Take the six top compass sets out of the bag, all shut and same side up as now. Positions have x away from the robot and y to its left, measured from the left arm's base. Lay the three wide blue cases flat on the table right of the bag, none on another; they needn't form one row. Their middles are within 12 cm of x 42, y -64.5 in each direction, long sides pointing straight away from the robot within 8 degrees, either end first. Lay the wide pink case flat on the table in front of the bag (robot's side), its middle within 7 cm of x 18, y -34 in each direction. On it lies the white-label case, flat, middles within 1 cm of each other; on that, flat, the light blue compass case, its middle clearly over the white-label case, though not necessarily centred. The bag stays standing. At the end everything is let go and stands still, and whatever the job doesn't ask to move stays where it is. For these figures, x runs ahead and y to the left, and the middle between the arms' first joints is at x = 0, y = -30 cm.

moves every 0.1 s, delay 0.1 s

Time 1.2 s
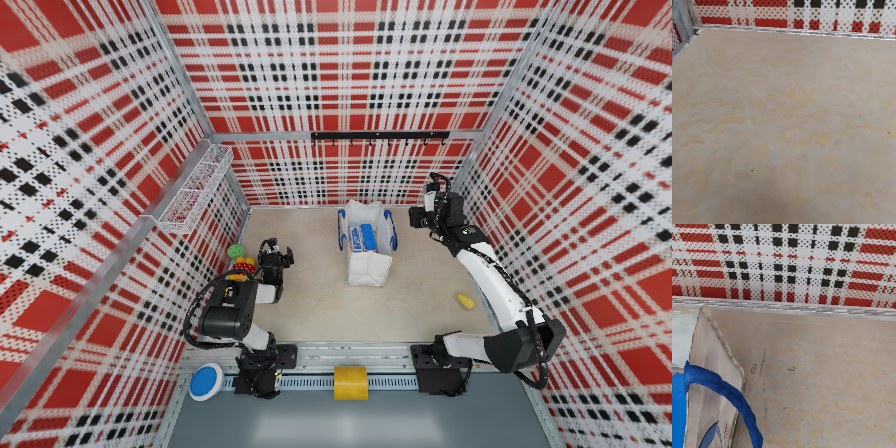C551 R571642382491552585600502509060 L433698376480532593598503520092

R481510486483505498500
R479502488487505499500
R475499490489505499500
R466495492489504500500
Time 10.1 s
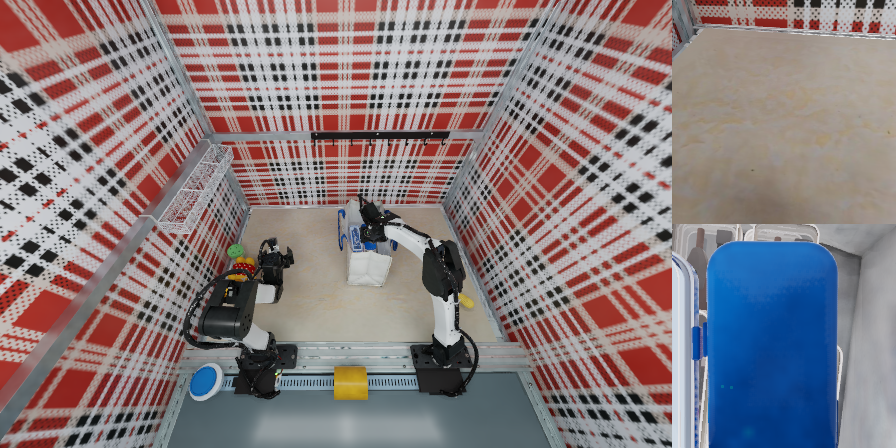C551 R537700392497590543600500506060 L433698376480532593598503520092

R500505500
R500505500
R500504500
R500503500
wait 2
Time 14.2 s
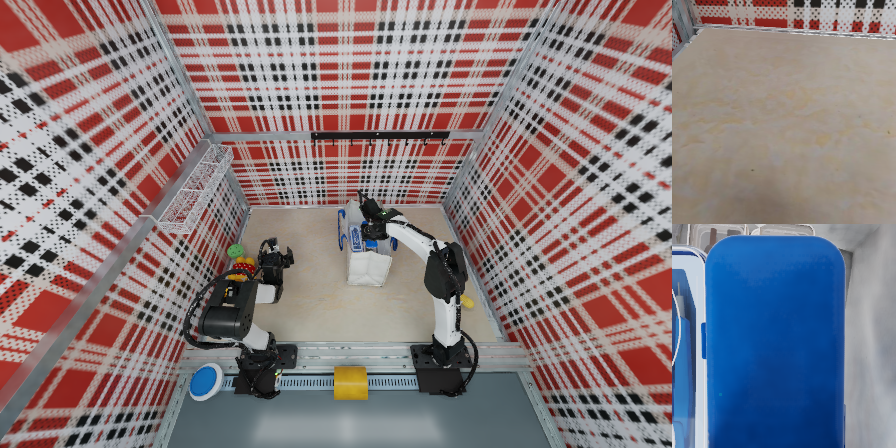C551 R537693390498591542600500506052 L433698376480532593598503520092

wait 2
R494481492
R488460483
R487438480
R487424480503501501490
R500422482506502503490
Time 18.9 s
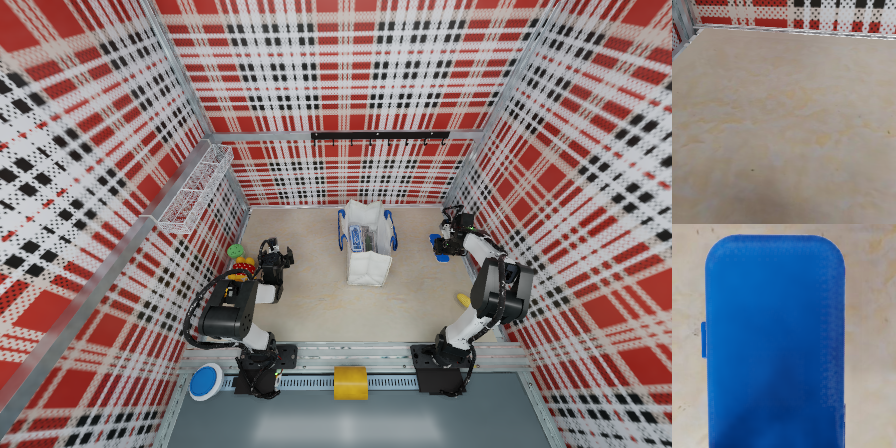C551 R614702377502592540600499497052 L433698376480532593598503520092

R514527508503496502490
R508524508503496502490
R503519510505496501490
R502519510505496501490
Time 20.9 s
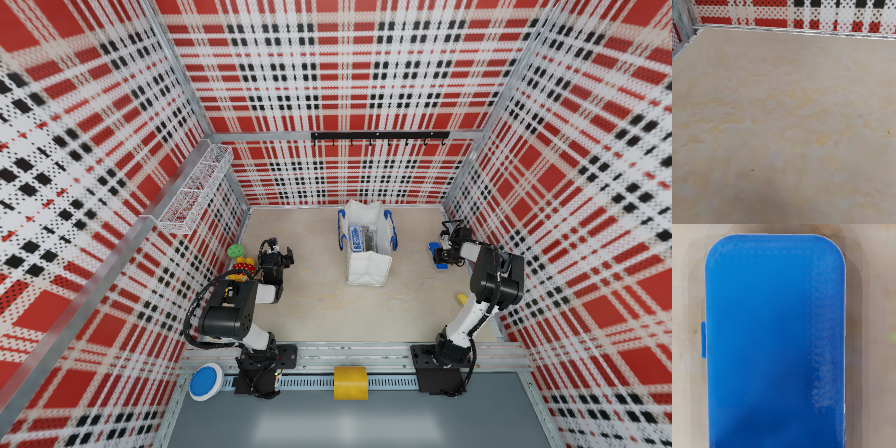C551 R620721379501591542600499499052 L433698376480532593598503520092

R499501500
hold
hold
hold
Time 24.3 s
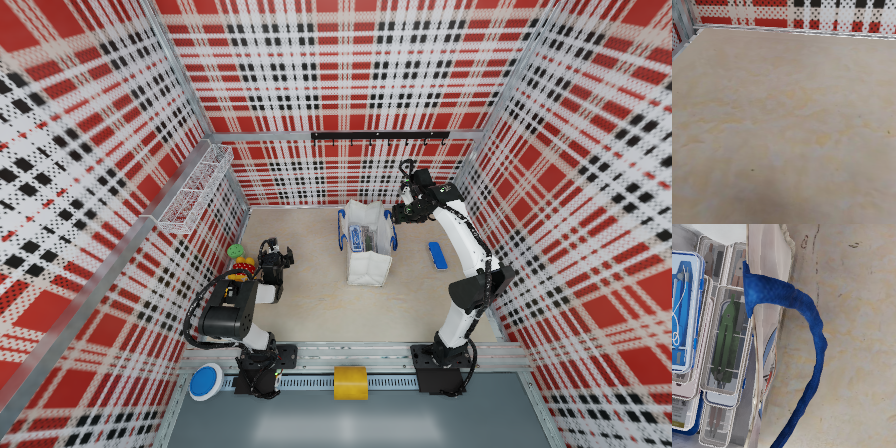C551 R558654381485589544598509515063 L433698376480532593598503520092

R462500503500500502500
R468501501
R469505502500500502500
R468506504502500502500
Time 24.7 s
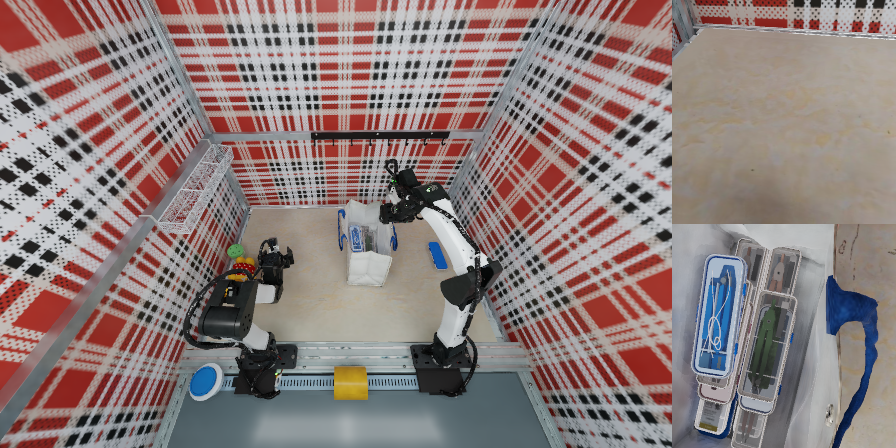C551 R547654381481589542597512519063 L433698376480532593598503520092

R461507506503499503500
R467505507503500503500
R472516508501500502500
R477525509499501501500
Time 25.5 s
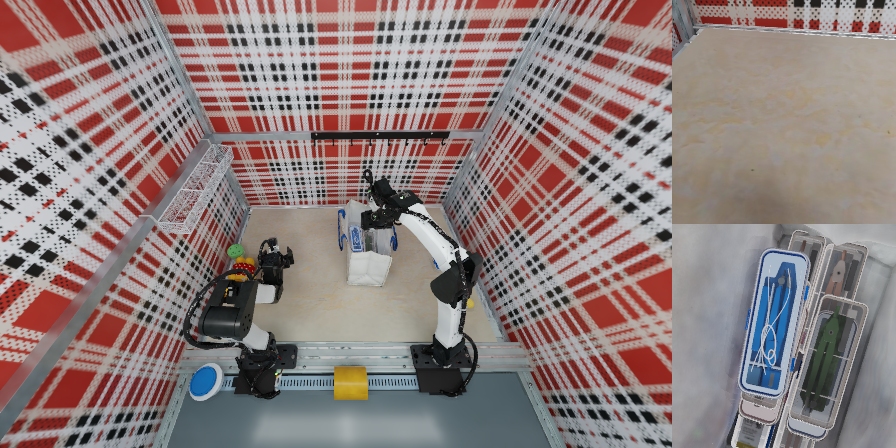C551 R531666382477589539596515523063 L433698376480532593598503520092

R490541513
R491532511
R492532517
R493529521
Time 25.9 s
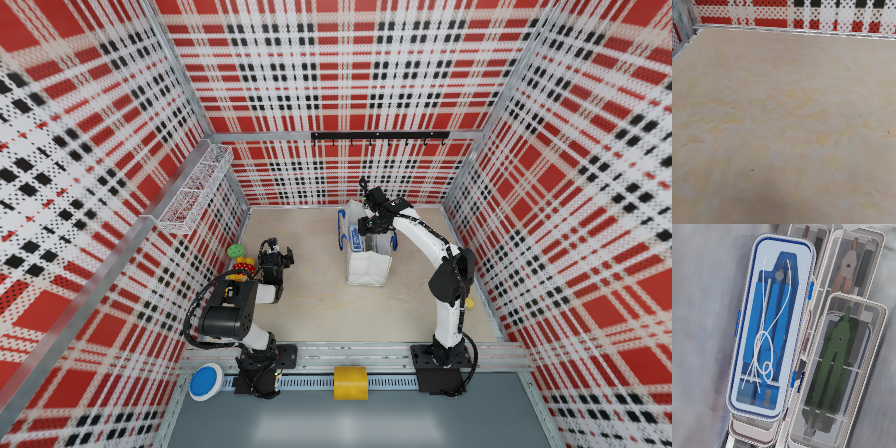C551 R529677384478590537596514523063 L433698376480532593598503520092

R494531523
R495532521
R498523516
R496518511
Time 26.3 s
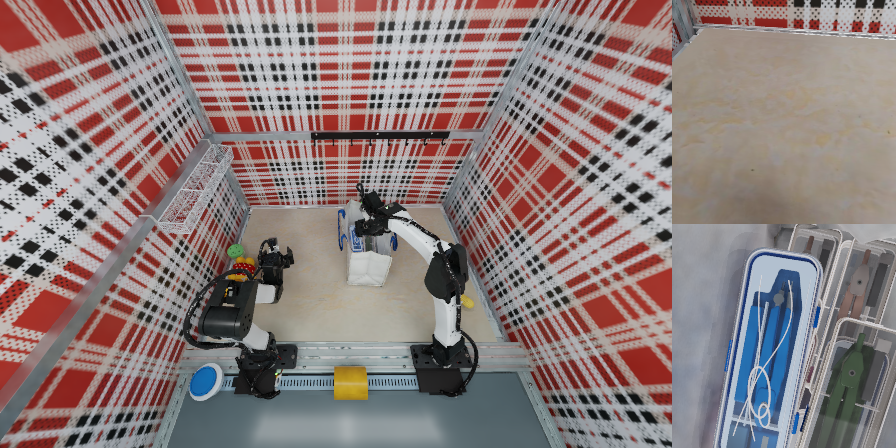C551 R527686389477590537596515523063 L433698376480532593598503520092

R493514508
R492515506
R493517505
R494517504
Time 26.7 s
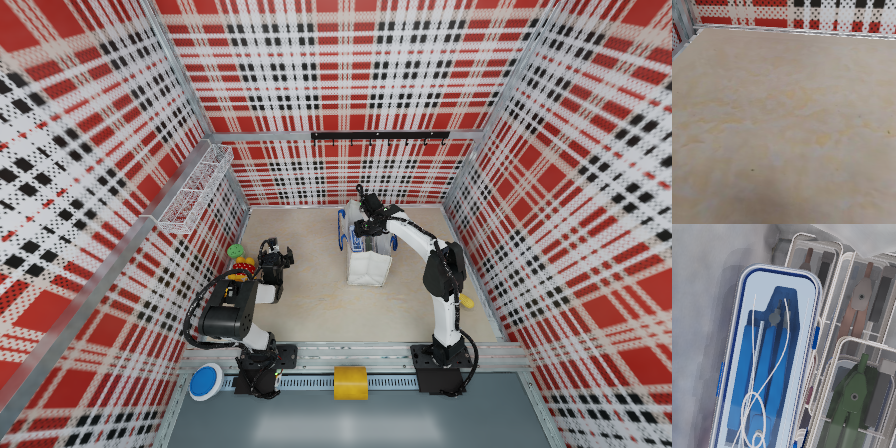C551 R527689391477589539596515523063 L433698376480532593598503520092

R494516503
R494515502
R493515502
R493514501
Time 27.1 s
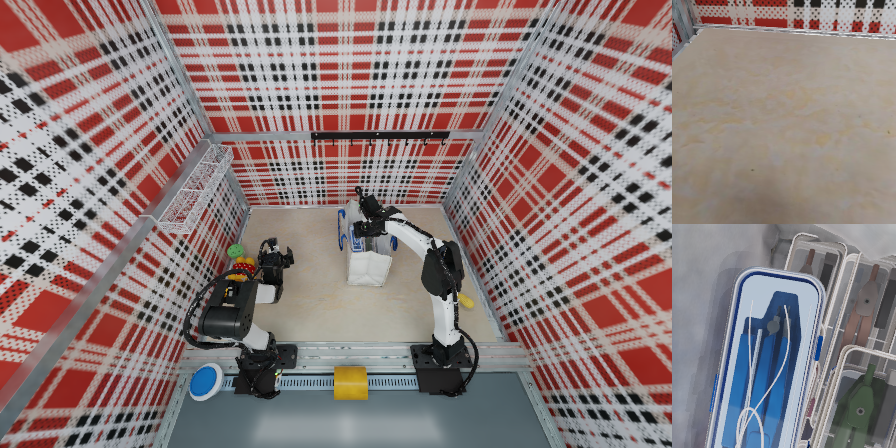C551 R526691392476589539596515523063 L433698376480532593598503520092

R494512501
R496509500
R497507500
R497507499
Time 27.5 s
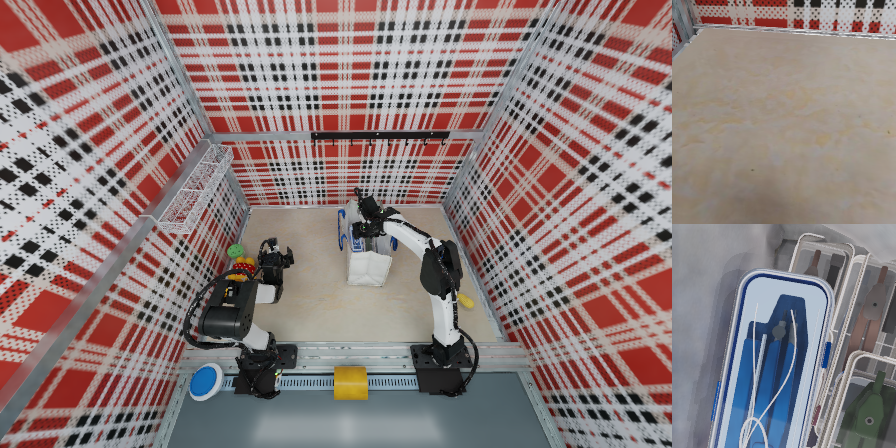C551 R525693392476589539596515523063 L433698376480532593598503520092

R497507499
R498507499
R499506499
R501503500
hold
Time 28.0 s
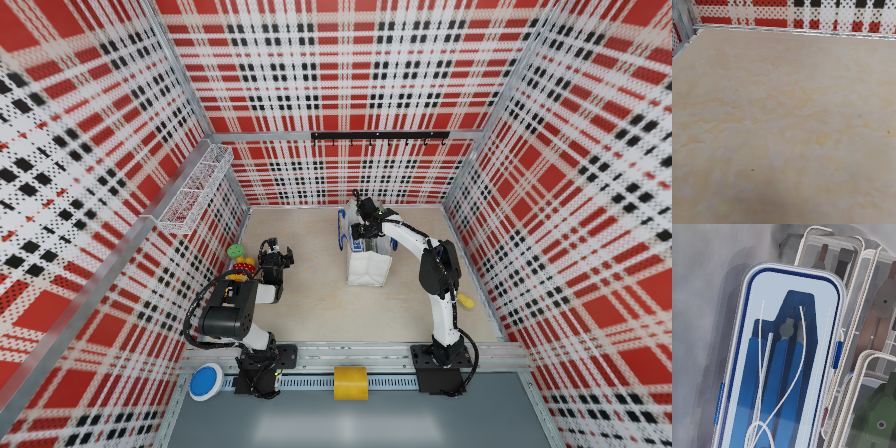C551 R524695392476589538596516523063 L433698376480532593598503520092

hold
hold
R497504501
R494508501
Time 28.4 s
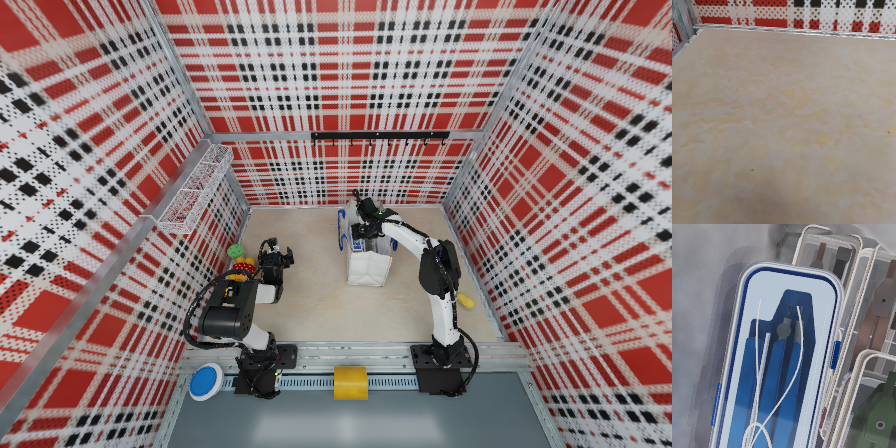C551 R524695392477590538596515523063 L433698376480532593598503520092

R493510500
R494512500
R497511501
R499509503
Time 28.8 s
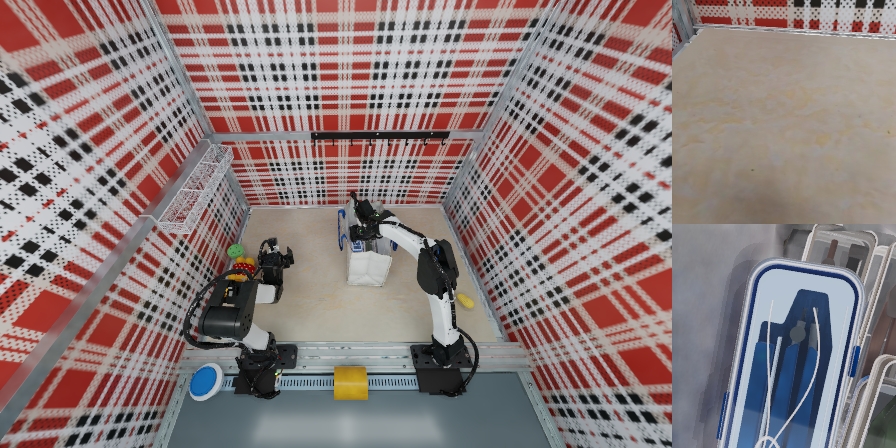C551 R522698392477590538596515523063 L433698376480532593598503520092

R499509503
R500509502
R501510502
R501507501
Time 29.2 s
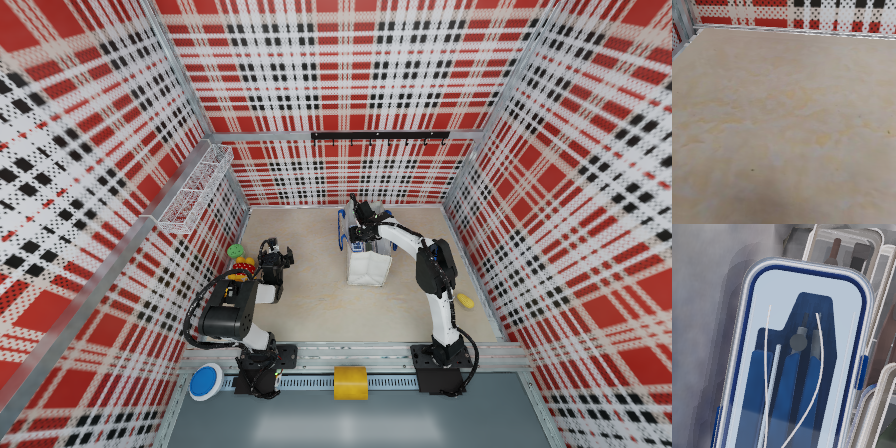C551 R522701392477589538596515523063 L433698376480532593598503520092

R501504502
R501501502
hold
hold
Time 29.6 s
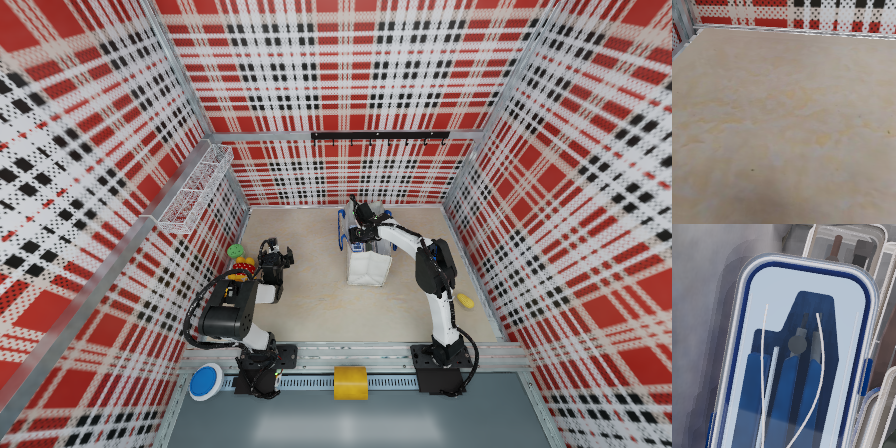C551 R522702393477589538596515523063 L433698376480532593598503520092

hold
hold
R501501500499500500478
R500501500499500500478
R500501500499500500486
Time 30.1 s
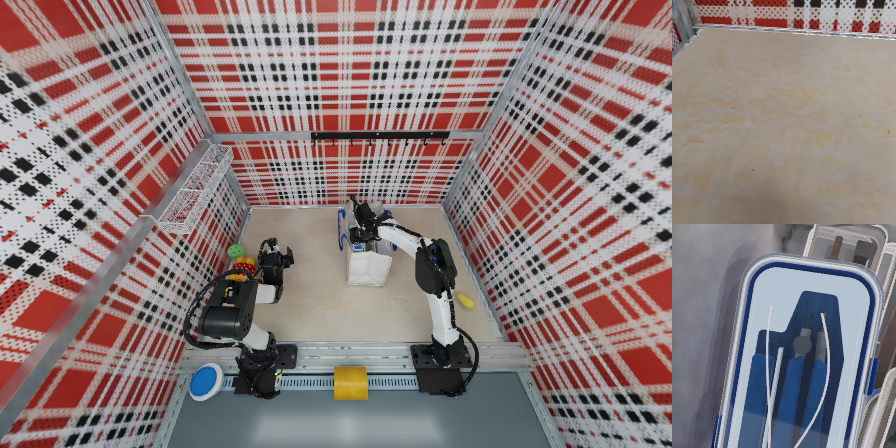C551 R522702393477589538596515523055 L433698376480532593598503520092

R500501500499500500487
R500501499499500500487
R501493497
R502485495
R504478492
R504471491
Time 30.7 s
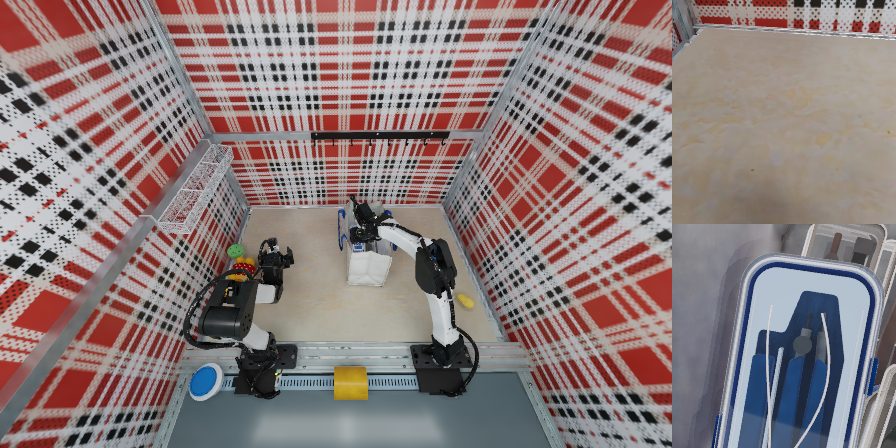C551 R522702392477590537596515523055 L433698376480532593598503520092

R503472493
R502474495
R501474497503500502490
R501474498503500502490
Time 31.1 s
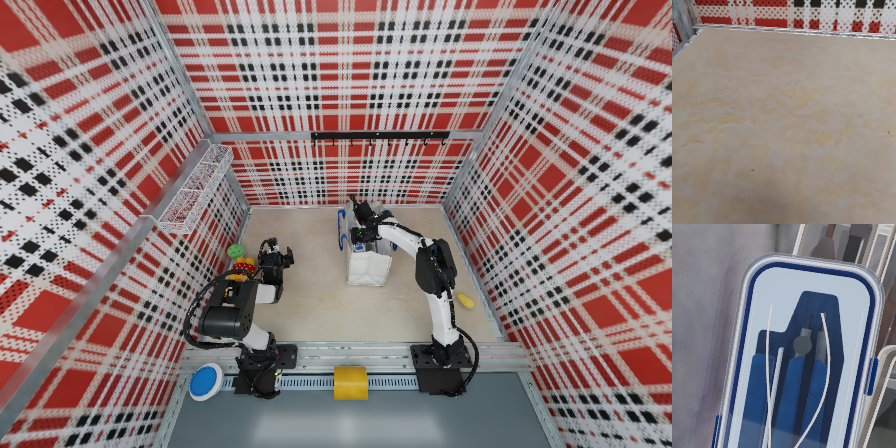C551 R523701391479591535596514522055 L433698376480532593598503520092

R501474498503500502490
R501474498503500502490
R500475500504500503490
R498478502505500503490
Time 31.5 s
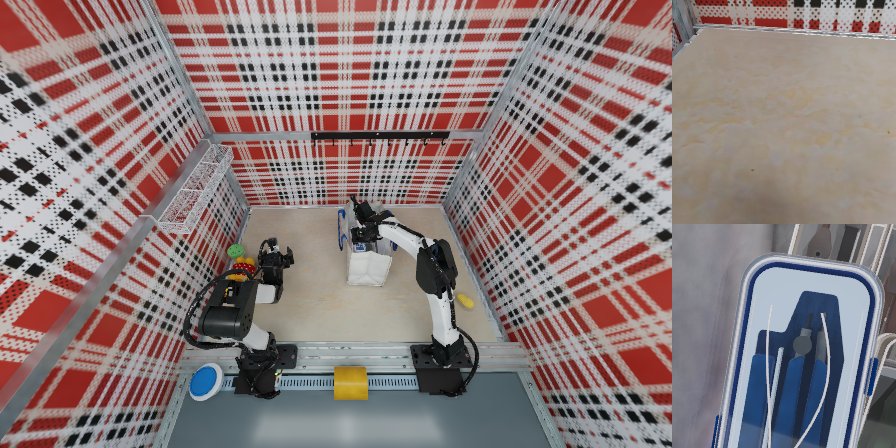C551 R524699389479592534597513522055 L433698376480532593598503520092

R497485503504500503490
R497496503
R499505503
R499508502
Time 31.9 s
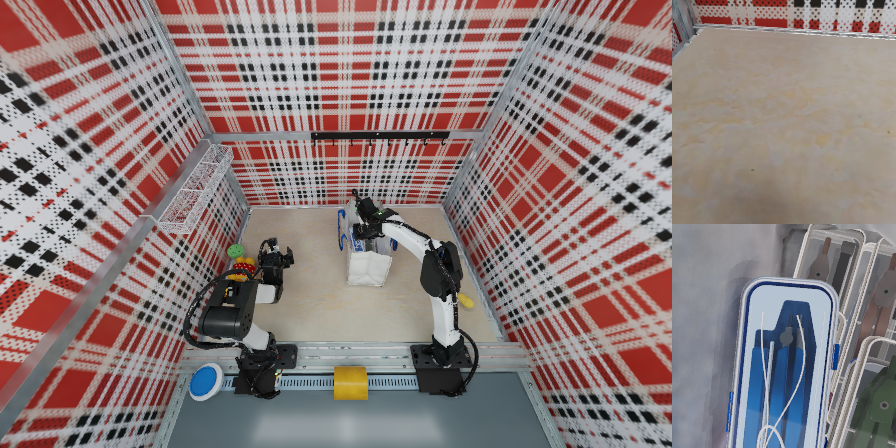C551 R523693390477589538596515523042 L433698376480532593598503520092

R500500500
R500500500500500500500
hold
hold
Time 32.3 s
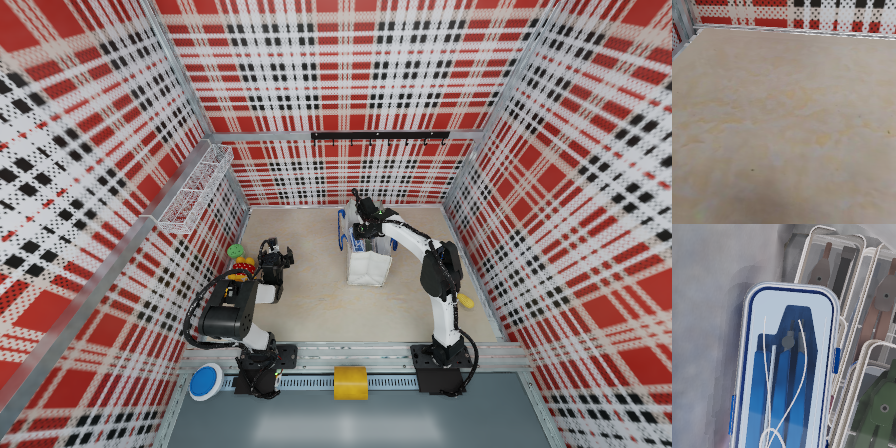C551 R523692390477589539596515523042 L433698376480532593598503520092

R501502499
R507504495499499499522
R512506492499497499522
R515508489498497499512
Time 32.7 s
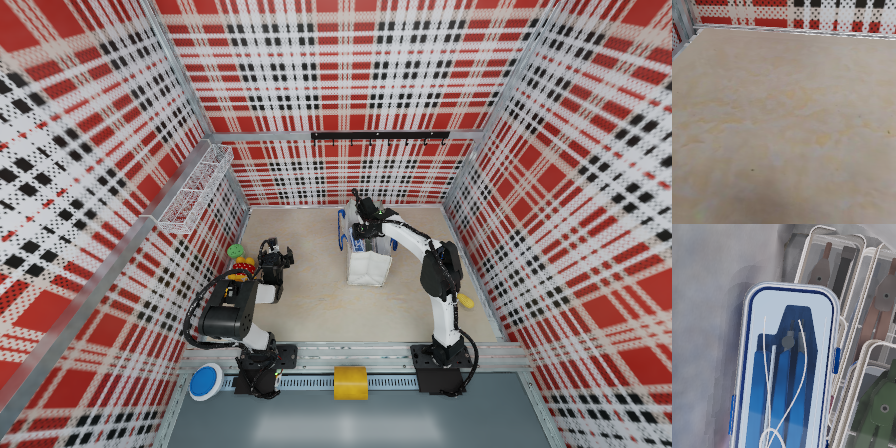C551 R524693390477589539596515523057 L433698376480532593598503520092

R516505489499496499500
R510500494500497500500
R502498497501497500500
R496499500
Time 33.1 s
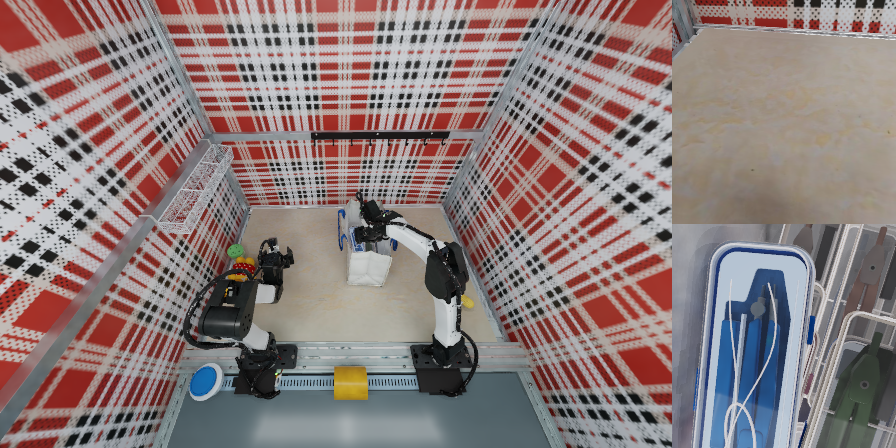C551 R527695387477590536596515524063 L433698376480532593598503520092

R494501500
R492501502
R491502503
R490503503
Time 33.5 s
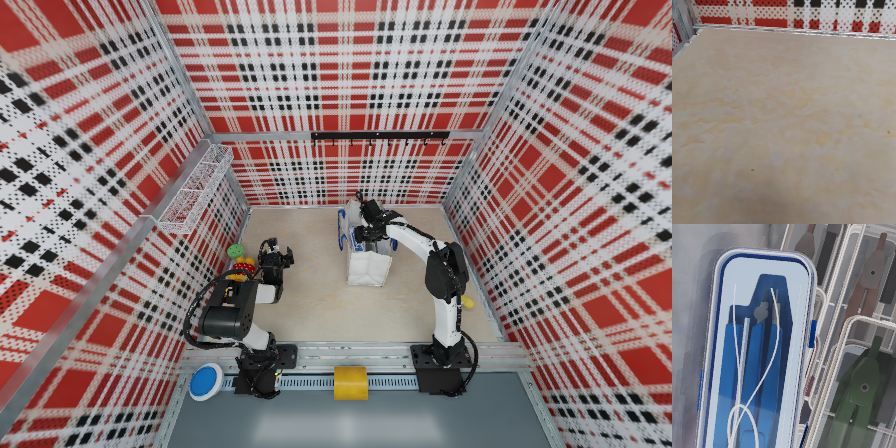C551 R527694388476590537596515525063 L433698376480532593598503520092

R493508500
R497512499
R499514499497500498500
R499514499497500498500
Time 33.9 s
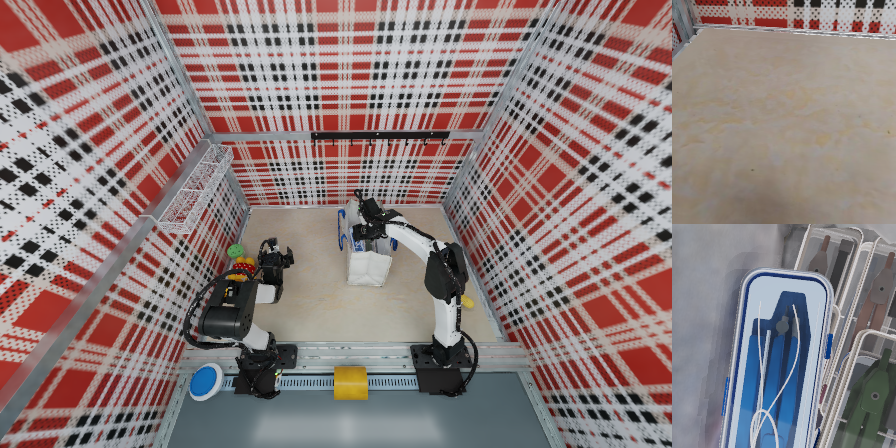C551 R525691389475589539595516526063 L433698376480532593598503520092

R499514499497500498500
R499512499497500499500
R499507499
hold
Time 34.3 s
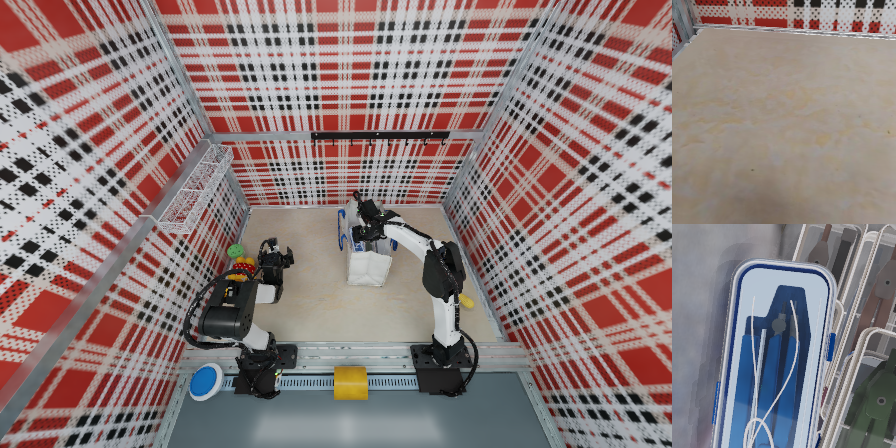C551 R525695389476590537596515526063 L433698376480532593598503520092

hold
hold
R496505499
R493509499
R492510499
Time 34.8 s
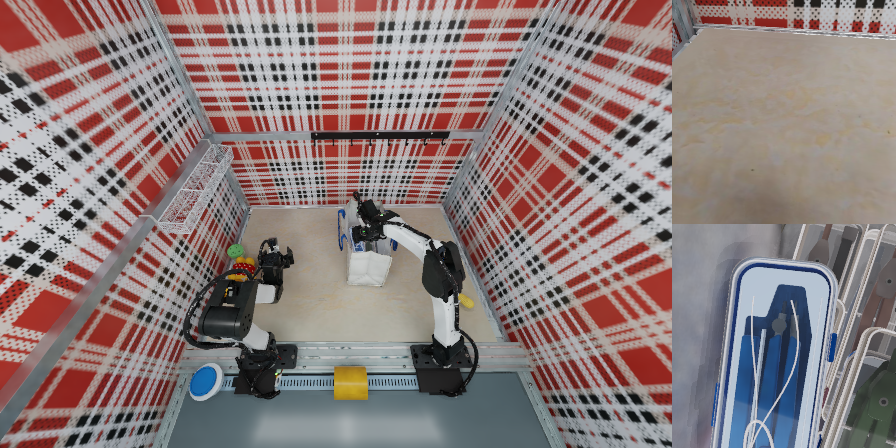C551 R524695388476590537596515525063 L433698376480532593598503520092

R494513501
R498514503
R500515504
R500515503
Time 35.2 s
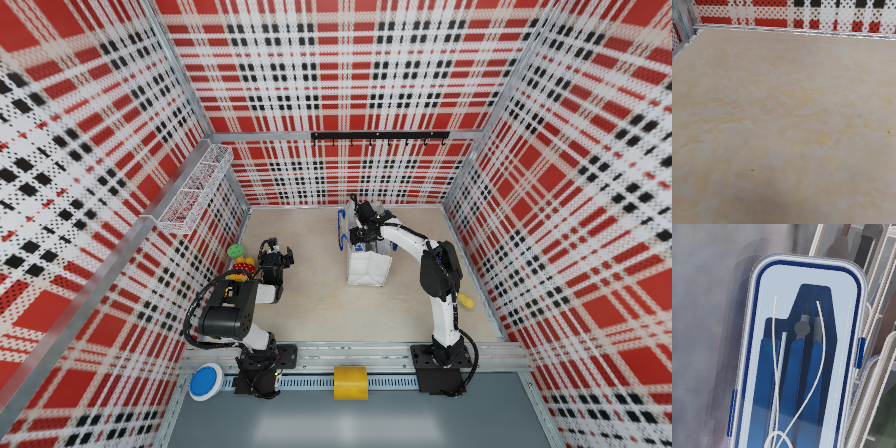C551 R522697388475590536595516526063 L433698376480532593598503520092

R502517501
R503518501
R503518501
R503515501
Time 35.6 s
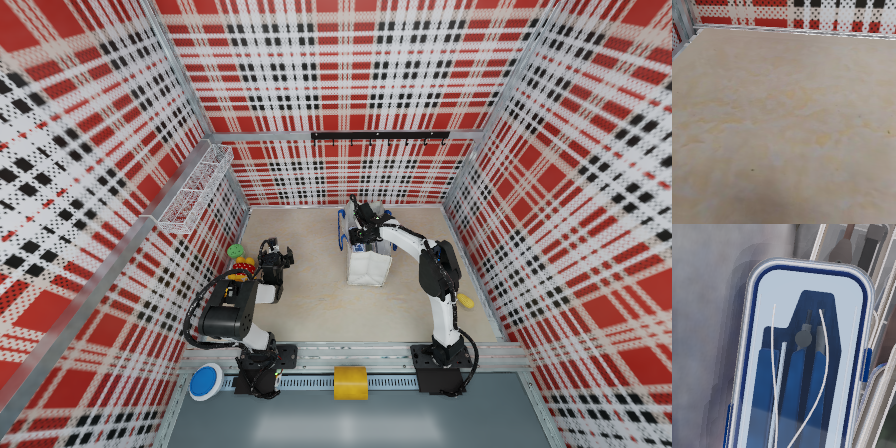C551 R522699389475590537595516526063 L433698376480532593598503520092

R503512500
R504510500
R504509500
R504509499
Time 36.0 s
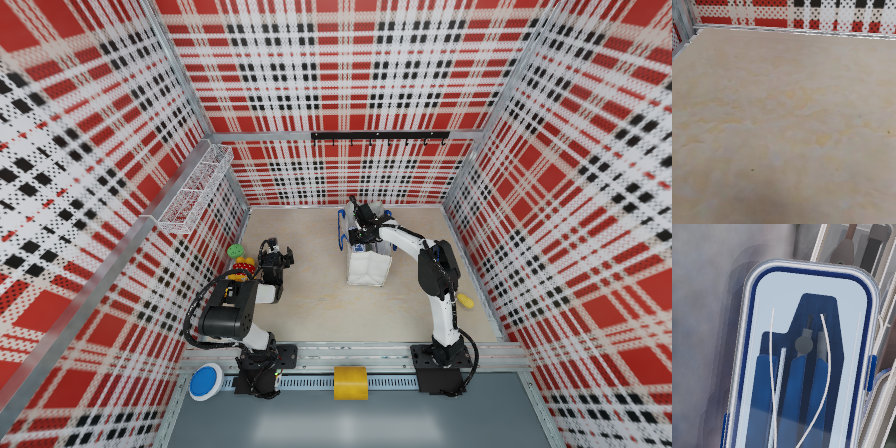C551 R521701389475589537595516526063 L433698376480532593598503520092

R503508499
R502505499
R501502500
hold
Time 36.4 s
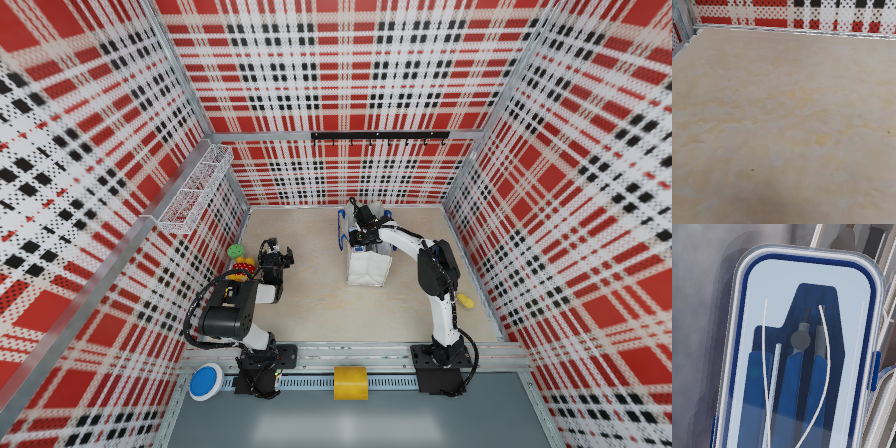C551 R522703389475590536595516526063 L433698376480532593598503520092

hold
hold
hold
R501500499500500499478
